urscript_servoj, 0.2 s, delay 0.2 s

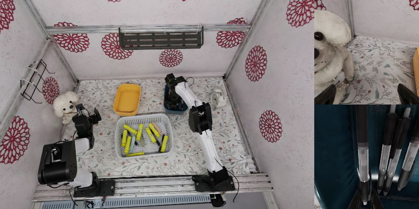R joints 21 148 139 -74 -7 28, 481 -113 46, 5 13 -99, -14 -98 -14, 14. L joints 7 87 26 45 -9 -4, 395 383 130, 91 27 -30, 29 -96 1, 92. Camera -113 1 951, 55 -3 -83, -4 -100 1
servoj([0.3585, 2.5836, 2.4219, -1.2970, -0.1237, 0.4884]) # right
rq_move(215) # right
servoj([0.1243, 1.5240, 0.4518, 0.7916, -0.1581, -0.0651]) # left
rq_move(0) # left

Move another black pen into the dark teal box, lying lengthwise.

servoj([0.3509, 2.5875, 2.3424, -1.2187, -0.1068, 0.4876]) # right
rq_move(255) # right
